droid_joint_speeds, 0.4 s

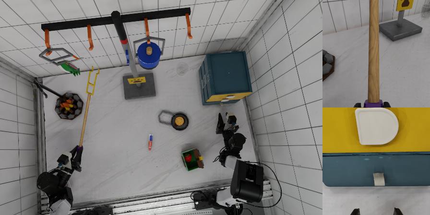R joints -24 110 27 64 -19 -5, 408 -422 60, 95 -5 -32, -6 -100 -2, 35. L joints 23 78 20 34 50 18, 336 305 135, 83 -49 -27, -50 -86 2, 20. Camera 283 -74 1164, 19 -3 -98, -14 -99 0

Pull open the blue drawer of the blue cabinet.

[0.04, 0.27, 0.26, 0.01, 0.04, 0.02, 0.64, 0.00, 0.00, 0.00, 0.00, 0.00, 0.00, 0.90]
